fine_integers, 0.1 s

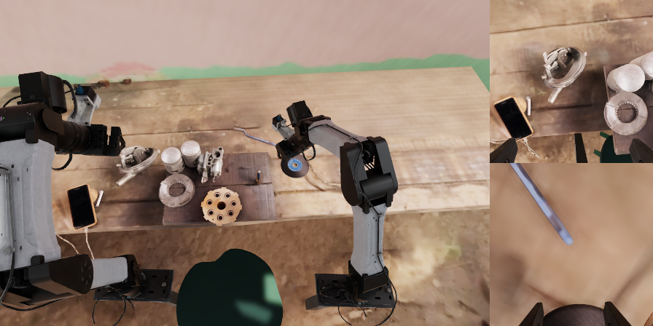R 450 -139 25, 24 21 -95, 56 -83 -4, 52. L 280 351 312, 46 -2 -89, -2 -100 1, 95. Camera -92 -4 872, 50 1 -86, 2 -100 0
45004,-13883,2524,-28424,-8669,-4523,5202,28007,35097,31211,30388,-252,7354,9460

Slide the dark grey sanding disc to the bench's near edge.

46011,-14385,2485,-28572,-8227,-5485,5200,28004,35095,31216,30387,-252,7356,9460
